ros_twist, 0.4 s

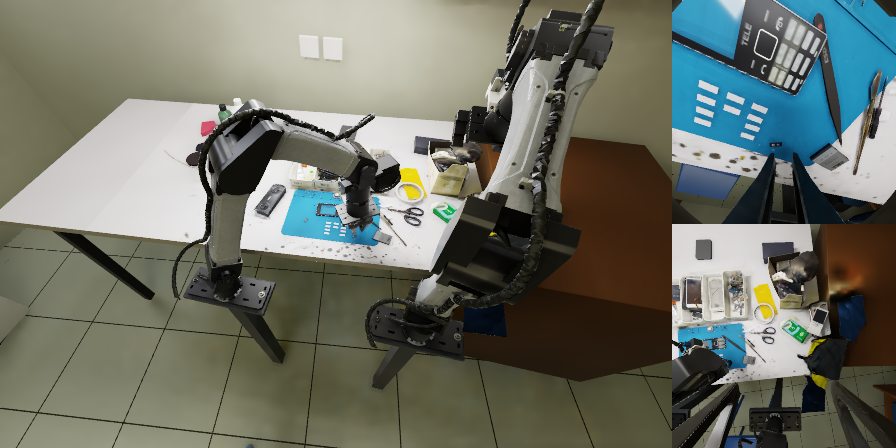R 271 -274 311, 47 1 -88, 0 -100 -1, 93. L 233 -53 35, 4 -4 -100, 52 -85 6, 20. Camera -231 -95 654, 60 13 -79, 22 -98 0

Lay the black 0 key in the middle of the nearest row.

right_twist: {linear: {x: 0.000, y: 0.000, z: 0.000}, angular: {x: 0.00, y: 0.00, z: 0.00}}
right_gripper: {position: 0.093}
left_twist: {linear: {x: 0.001, y: 0.005, z: 0.000}, angular: {x: 0.01, y: -0.01, z: 0.01}}
left_gripper: {position: 0.020}
